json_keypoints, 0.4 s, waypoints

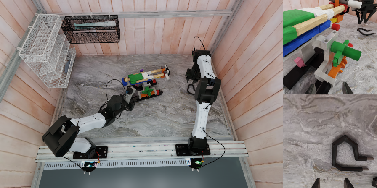R 442 -354 68, -11 6 -99, -40 -92 -1, 31. L 300 29 146, 69 -65 -31, -69 -73 0, 35. Camera -148 -5 966, 49 0 -87, -2 -100 -1
{"right": {"points": [454.8, -361.5, 187.4, 451.8, -331.0, 68.6, 431.2, -377.9, 68.1]}, "left": {"points": [217.3, 107.7, 183.0, 281.4, 9.3, 146.0, 319.4, 49.4, 146.1]}}

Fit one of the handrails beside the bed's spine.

{"right": {"points": [445.7, -360.8, 180.8, 430.9, -327.3, 63.6, 410.0, -374.9, 64.2]}, "left": {"points": [217.9, 107.3, 191.8, 283.8, 8.5, 159.7, 320.7, 47.8, 160.0]}}
